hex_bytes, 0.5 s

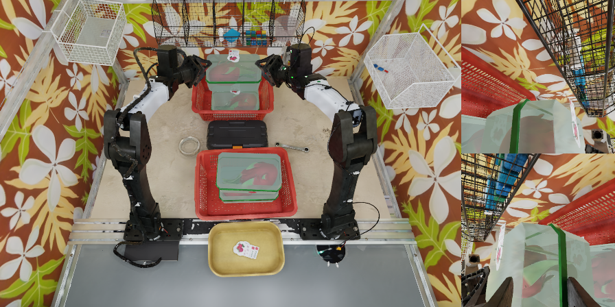R 107 643 733, -66 35 66, 46 89 0, 48. L -100 642 734, 64 35 68, 46 -89 2, 48. Camera 887, -1 87 49, 100 1 0

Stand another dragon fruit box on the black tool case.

60C83162B7ED7508138835E77E66577FE7417F18AA
